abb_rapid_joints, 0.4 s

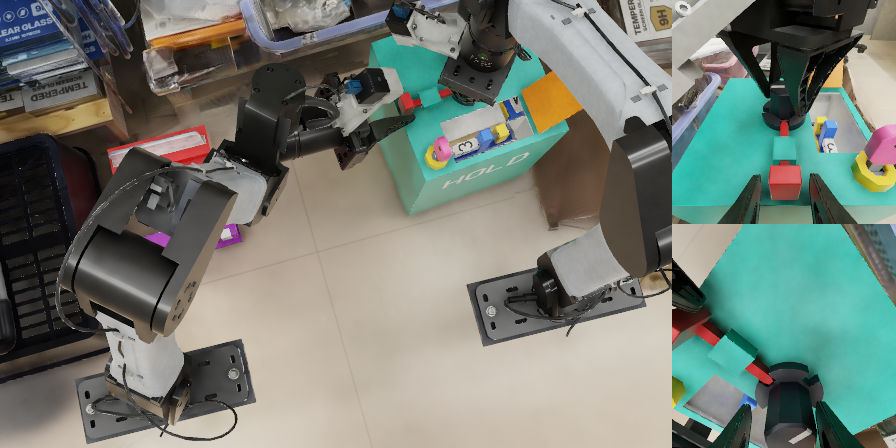R joints 10 93 67 -65 -1 -42, 274 -199 274, -1 1 -100, 79 -61 -2, 47. L joints -39 111 39 50 43 15, 263 -109 261, 10 -95 -28, -99 -11 1, 36. Camera -8 36 1157, 16 -4 -99, -23 -97 0
T_ROB_R: MoveAbsJ [9.8,93.0,67.3,-64.8,-1.1,-42.4], vmax, fine, tool0;
T_ROB_R: g_MoveTo 47.0;
T_ROB_L: MoveAbsJ [-39.0,111.1,38.9,50.1,42.7,14.8], vmax, fine, tool0;
T_ROB_L: g_MoveTo 36.2;

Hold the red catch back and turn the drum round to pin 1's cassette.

T_ROB_R: MoveAbsJ [9.9,93.0,67.3,-64.8,0.2,-42.4], vmax, fine, tool0;
T_ROB_R: g_MoveTo 47.8;
